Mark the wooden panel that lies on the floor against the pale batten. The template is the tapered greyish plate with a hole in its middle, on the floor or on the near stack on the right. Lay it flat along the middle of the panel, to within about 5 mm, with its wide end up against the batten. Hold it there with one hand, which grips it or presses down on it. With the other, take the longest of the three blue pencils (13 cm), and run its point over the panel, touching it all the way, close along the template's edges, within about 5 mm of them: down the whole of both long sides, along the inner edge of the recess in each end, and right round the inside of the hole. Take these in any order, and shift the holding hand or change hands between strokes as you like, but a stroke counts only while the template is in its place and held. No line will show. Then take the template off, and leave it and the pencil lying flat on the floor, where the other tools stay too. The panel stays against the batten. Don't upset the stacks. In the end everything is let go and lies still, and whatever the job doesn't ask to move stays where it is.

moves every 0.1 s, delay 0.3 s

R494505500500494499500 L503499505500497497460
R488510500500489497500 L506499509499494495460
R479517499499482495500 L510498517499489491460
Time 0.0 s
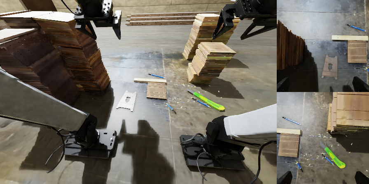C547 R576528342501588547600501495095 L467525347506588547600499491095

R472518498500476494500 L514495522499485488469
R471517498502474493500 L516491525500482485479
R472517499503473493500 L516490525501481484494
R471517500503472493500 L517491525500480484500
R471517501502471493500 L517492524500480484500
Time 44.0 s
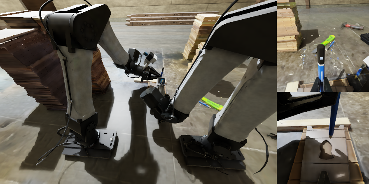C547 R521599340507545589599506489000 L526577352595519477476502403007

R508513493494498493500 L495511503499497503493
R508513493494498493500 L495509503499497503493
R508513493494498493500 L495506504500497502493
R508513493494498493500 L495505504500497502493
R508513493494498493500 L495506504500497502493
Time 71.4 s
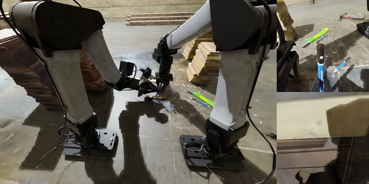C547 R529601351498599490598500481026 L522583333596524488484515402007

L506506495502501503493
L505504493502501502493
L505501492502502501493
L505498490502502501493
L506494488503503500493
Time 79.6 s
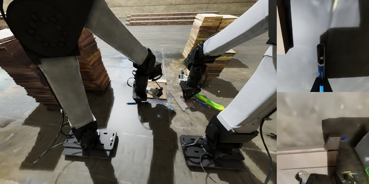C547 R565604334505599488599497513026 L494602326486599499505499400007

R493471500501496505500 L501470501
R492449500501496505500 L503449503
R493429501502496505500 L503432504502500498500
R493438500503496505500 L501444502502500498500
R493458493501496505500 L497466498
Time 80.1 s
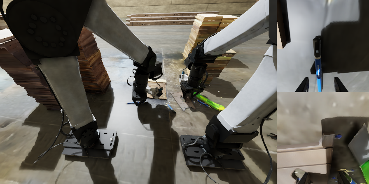C547 R566602334507599487599494513042 L493599326484599497505497400039

R492479486498496505500 L493487494
R492486487498496505500 L495494496
R493487494501497505500 L498495499
R495490499502498504500 L500495501
R496495501502498503500 L501495501
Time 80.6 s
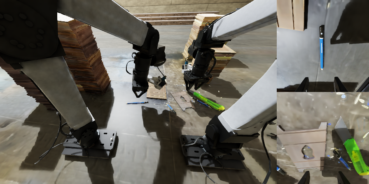C547 R566588336507599489599495514042 L494584327485599498505499400039

R498498503 L501495502
R499499504 L502495502
R500499504 L502496502
R501499504 L502498502
R501499504 L501499502
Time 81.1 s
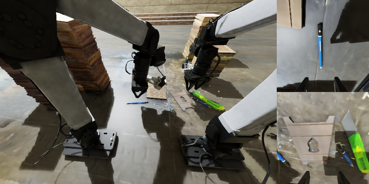C547 R564585334503599489599499517042 L494584326485599497505498400039

R501499503 L501499501
R501500503
hold
hold
hold
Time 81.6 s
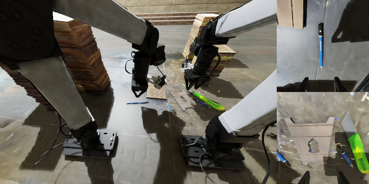C547 R564585334503599489599499517042 L494583326485599498505499400039

hold
hold
hold
hold
hold
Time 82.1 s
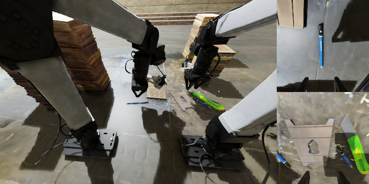C547 R564585335503599490599499517042 L494583326485599498505499400039

hold
hold
hold
hold
hold
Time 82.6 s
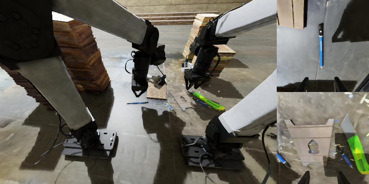C547 R564585335503599490599499517042 L494583326485599498505499400039

hold
hold
hold
hold
hold
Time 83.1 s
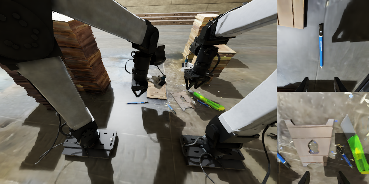C547 R564585335503599490599499517042 L494583326485599498505499400039

done
